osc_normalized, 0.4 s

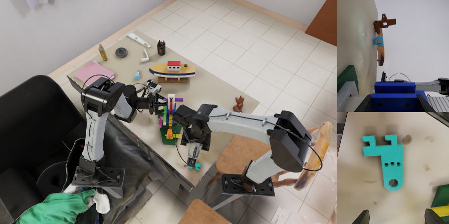R 134 -87 74, 1 2 -100, 19 98 2, 65. L 327 32 89, -1 -100 -1, -3 -1 100, 49. Camera -189 0 857, 53 3 -85, 5 -100 -1

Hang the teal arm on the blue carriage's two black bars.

[-0.006, -0.007, -0.037, -0.007, -0.001, 0.004, -0.44, 0.000, 0.000, 0.000, 0.000, 0.000, 0.000, 0.85]
